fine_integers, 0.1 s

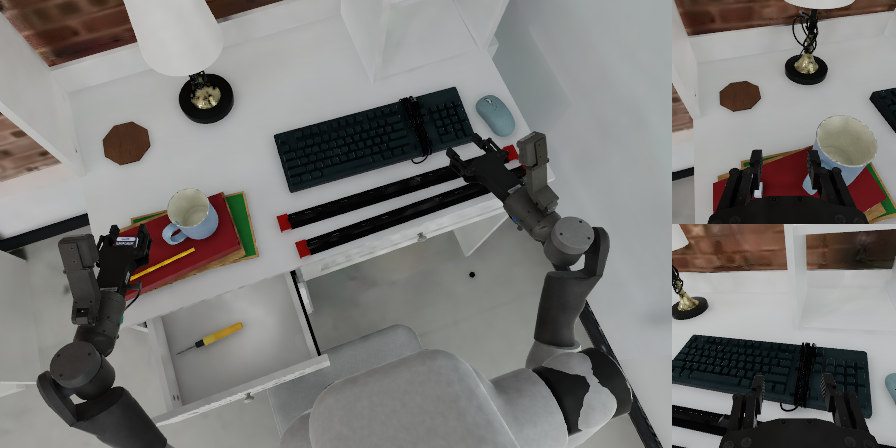R 430 -334 182, 94 21 -25, 20 -98 -7, 54. L 475 299 198, 88 -28 -38, -31 -95 0, 42. Camera 105 44 1028, 30 -11 -95, -34 -94 0
43007,-33436,18192,-23437,-1722,-18022,5388,47453,29870,19796,24505,-3844,16348,4204

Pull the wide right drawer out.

41220,-33255,16171,-23471,-979,-17772,5008,48046,27511,19911,24601,-4445,15883,3372
